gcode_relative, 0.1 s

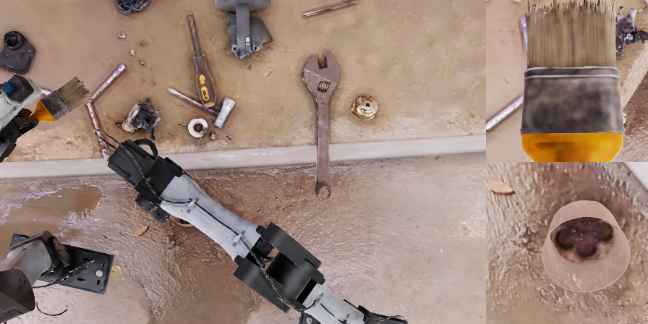R 178 113 261, 0 7 -100, 88 -48 -3, 48. L 236 346 466, 46 -40 -79, -64 -77 1, 19. Camera 74 -63 1467, 17 4 -99, 21 -98 0

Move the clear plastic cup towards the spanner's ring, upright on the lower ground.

T1 G91 G1 X-6.6 Y-3.2 Z-9.0 A-1.0 B-0.2 C3.5 S42.3
T2 G91 G1 X0.0 Y0.0 Z0.0 A0.0 B0.0 C0.0 S0.0
